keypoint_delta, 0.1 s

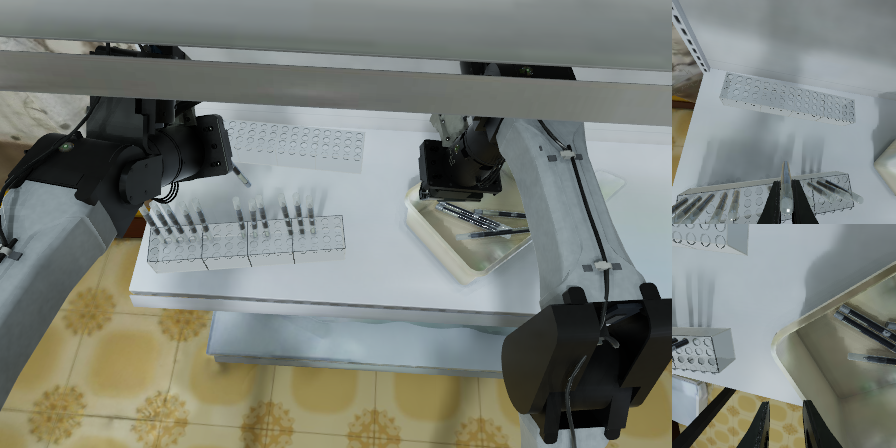R 138 577 346, -24 96 12, 97 24 5, 25. L -158 490 368, 15 73 67, 98 -21 2, 9. Camera 711, 0 89 46, 100 0 0

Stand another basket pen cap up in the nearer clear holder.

R509514507553514523552500471 L492504491451517493467506491
